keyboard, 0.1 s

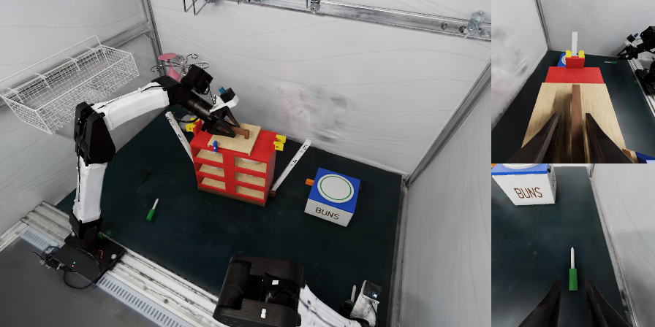R 280 749 193, 35 63 70, 90 -1 -44, 37. L -38 553 659, 83 48 -28, -31 -4 -95, 38. Camera 817, 0 73 68, 100 0 0

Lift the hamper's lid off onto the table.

-
